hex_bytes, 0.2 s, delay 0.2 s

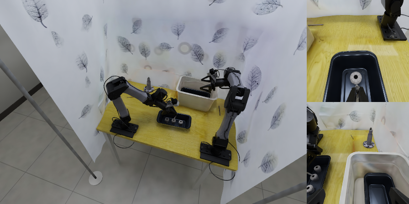R 360 734 867, -90 34 29, 30 -2 95, 92. L 163 875 701, 83 48 -27, -30 -1 -95, 5. Camera 998, 0 73 68, 100 0 0

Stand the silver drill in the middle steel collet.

8008008008008008000007F9807820802807804FFF
